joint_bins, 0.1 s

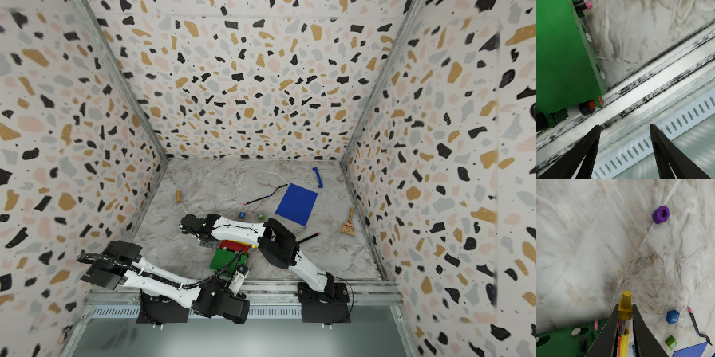R joints 71 132 112 -53 15 -15, 212 168 53, 34 17 -93, 94 -14 32, 17. L joints -105 84 43 -39 -20 -71, -8 39 37, 29 -25 -92, -53 -85 6, 63. Camera -133 -52 872, 64 -3 -76, 0 -100 4

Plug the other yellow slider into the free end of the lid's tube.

128 128 128 128 128 128 0 127 128 128 128 126 127 174
